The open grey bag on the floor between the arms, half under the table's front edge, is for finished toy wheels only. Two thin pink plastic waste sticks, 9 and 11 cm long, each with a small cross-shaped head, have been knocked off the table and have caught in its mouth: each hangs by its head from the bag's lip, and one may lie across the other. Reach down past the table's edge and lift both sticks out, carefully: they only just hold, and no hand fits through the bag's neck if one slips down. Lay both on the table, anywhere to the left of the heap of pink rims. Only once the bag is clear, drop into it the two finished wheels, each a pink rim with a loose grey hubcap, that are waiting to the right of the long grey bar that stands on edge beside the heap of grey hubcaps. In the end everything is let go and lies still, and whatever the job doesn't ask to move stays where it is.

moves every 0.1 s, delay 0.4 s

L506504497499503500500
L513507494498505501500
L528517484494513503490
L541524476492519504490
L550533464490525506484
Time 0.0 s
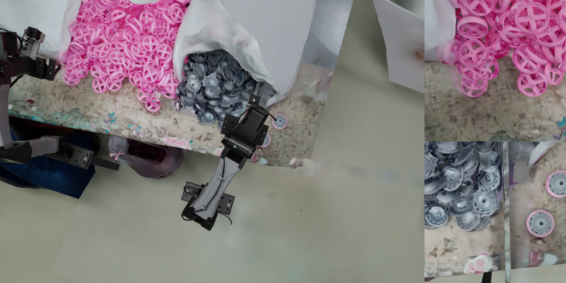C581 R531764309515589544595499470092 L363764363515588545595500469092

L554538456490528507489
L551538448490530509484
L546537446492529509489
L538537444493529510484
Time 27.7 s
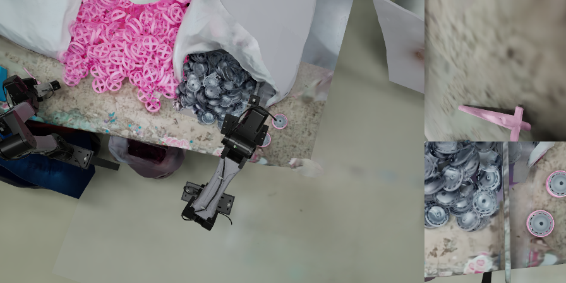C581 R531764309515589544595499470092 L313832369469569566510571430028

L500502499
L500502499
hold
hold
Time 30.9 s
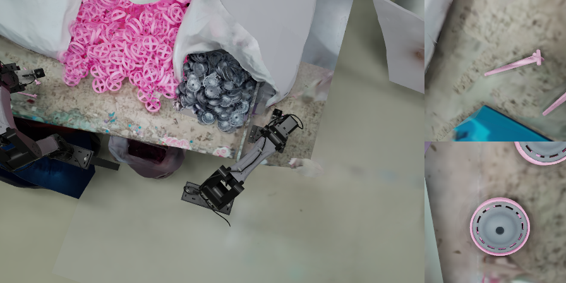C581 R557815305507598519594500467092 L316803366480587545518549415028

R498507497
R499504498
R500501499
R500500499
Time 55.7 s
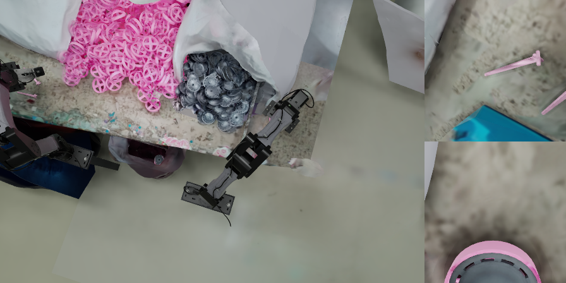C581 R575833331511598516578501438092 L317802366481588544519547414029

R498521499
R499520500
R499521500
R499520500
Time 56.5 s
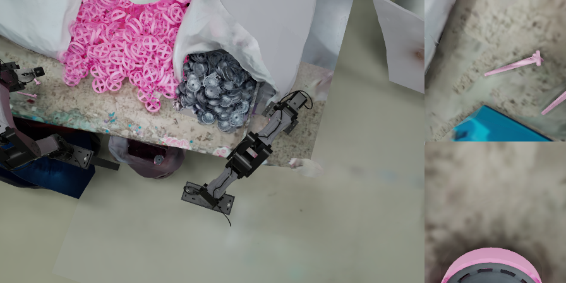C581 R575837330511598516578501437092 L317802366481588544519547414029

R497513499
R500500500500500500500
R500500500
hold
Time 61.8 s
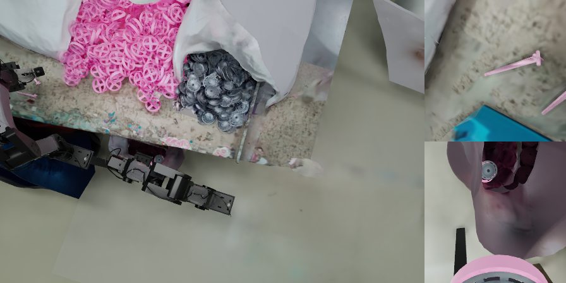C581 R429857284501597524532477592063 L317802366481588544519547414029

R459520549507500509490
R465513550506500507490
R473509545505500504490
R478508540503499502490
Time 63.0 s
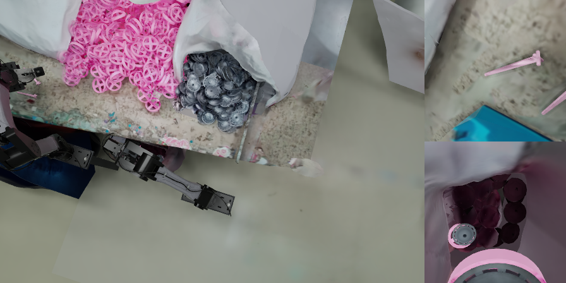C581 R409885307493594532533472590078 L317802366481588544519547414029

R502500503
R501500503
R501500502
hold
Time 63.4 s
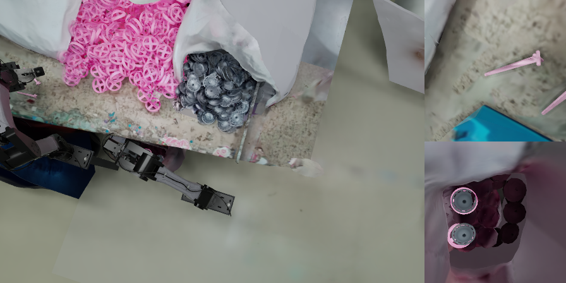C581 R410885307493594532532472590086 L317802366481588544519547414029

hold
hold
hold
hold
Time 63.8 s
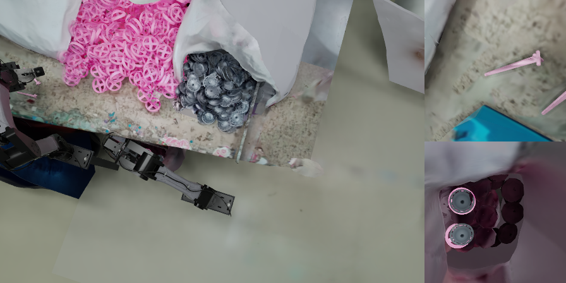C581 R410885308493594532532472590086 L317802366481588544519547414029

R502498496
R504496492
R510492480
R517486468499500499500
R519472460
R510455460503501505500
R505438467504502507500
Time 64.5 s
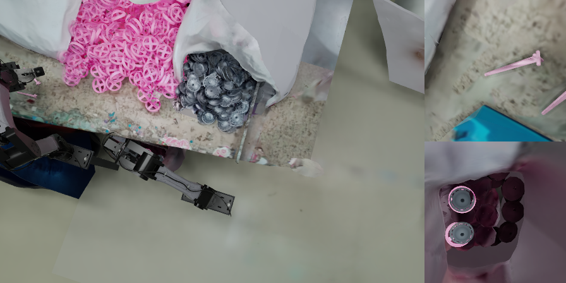C581 R411886307494595531532472591086 L317802366481588544519547414029

R507430473505503507500
R511422481504504506500
R518417483503504503500
R525417486500505502500
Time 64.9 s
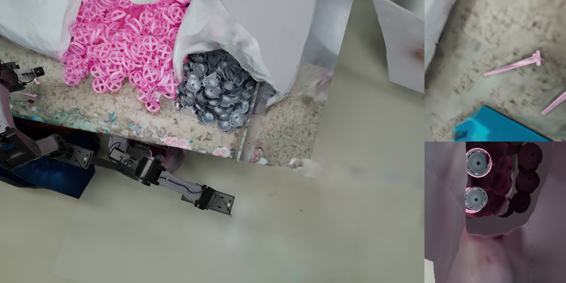C581 R421880293498596528528474592086 L317802366481588544519547414029

R532419486497506500500
R543425487491510501500
R551430488485513503500
R551438493482516505500
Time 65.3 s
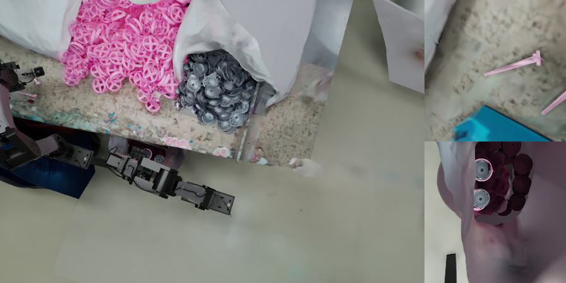C581 R421854289490595531532474591086 L317802366481588544519547414029

R545444493481516507500
R531457490483512507500
R521468488486508506500
R511481487491504504500
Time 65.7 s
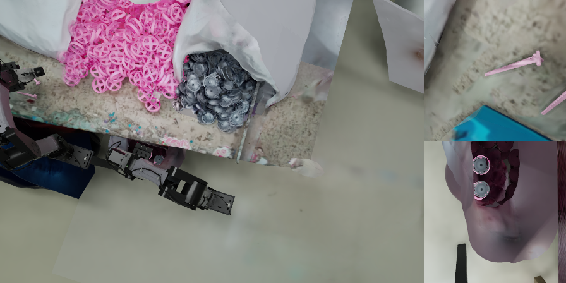C581 R433831289489596524543483588086 L317802366481588544519547414029

R505487488494502504500
R501489492497501504500
R499488495499501505500
R498488497501501505500
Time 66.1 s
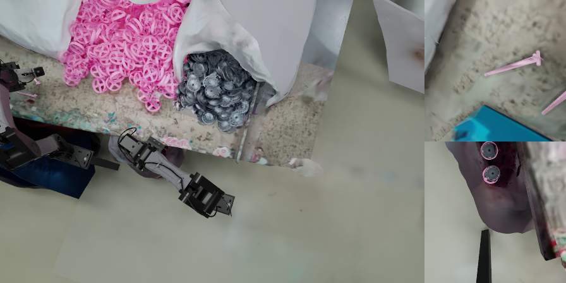C581 R441822289488598513553495585086 L317802366481588544519547414029

R497488498501501505500
R498490499501501504500
R499495499
hold
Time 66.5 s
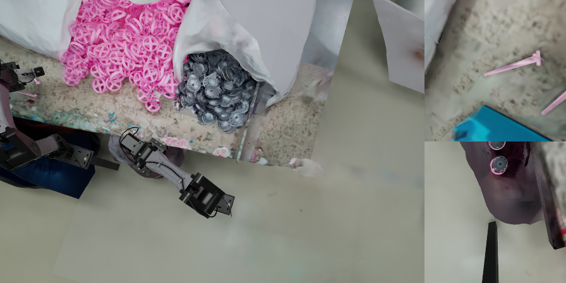C581 R442822287488599509553499585086 L317802366481588544519547414029

hold
hold
hold
hold
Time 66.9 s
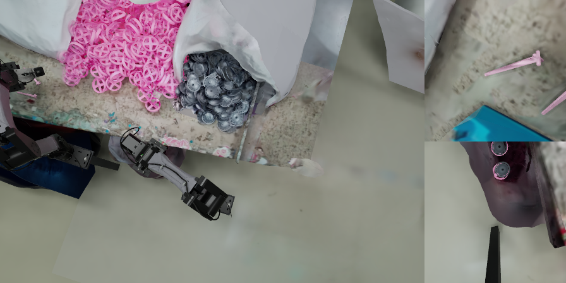C581 R442819287485598509554500584086 L317802366481588544519547414029

hold
hold
hold
hold
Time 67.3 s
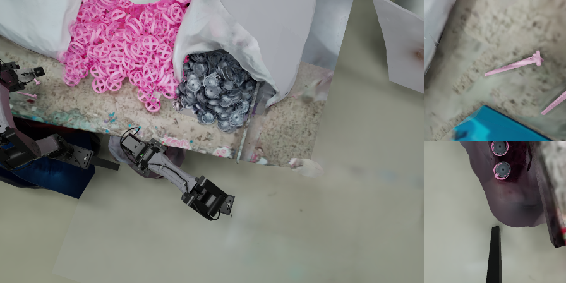C581 R442819287485598509554500584086 L317802366481588544519547414029

hold
hold
hold
hold
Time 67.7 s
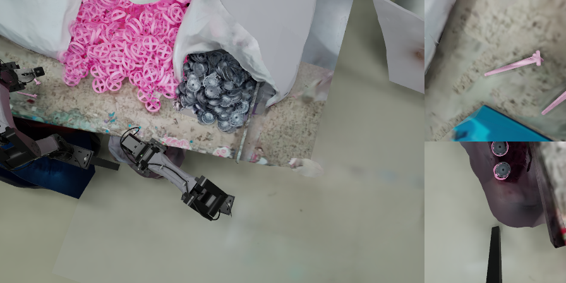C581 R442819287485598509554500584086 L317802366481588544519547414029

hold
hold
hold
hold
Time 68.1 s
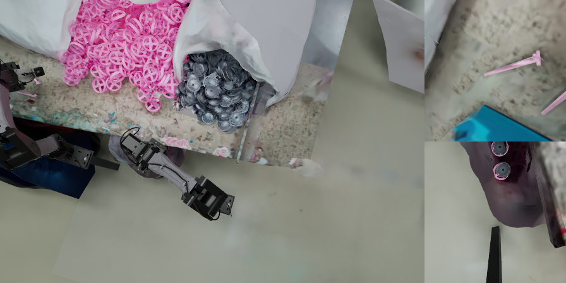C581 R442819287485598509554500584086 L317802366481588544519547414029

done
